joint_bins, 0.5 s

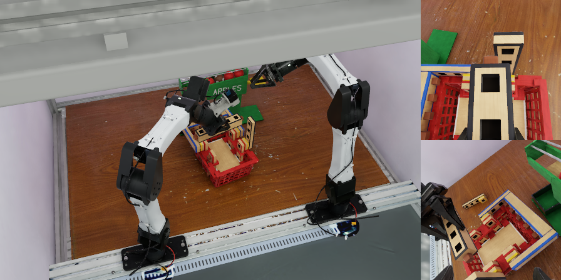R joints 9 106 114 -79 -58 -35, 356 -115 309, 6 85 -52, 82 -34 -46, 70. L joints -37 84 77 -42 24 31, 269 13 235, 22 -69 -69, -97 -24 -6, 31. Camera -598 311 1164, 65 -19 -74, -27 -96 1

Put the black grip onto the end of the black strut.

123 124 99 133 119 38 201 128 128 128 128 128 128 0
